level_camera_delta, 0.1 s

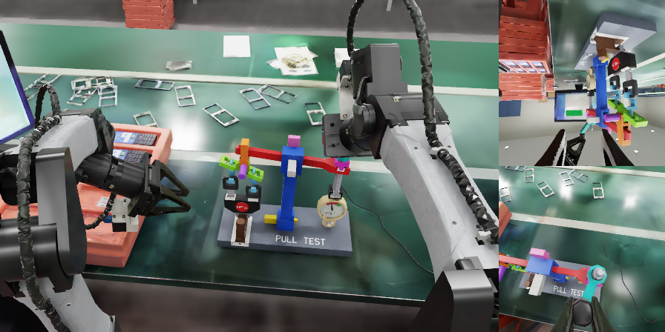R 156 440 590, -6 67 74, 100 0 8, 18. L -117 540 550, 81 57 14, -16 -2 99, 36. Camera 730, 0 64 76, 100 0 0

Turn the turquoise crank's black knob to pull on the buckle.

R509498501502499498482 L500500500500500500501
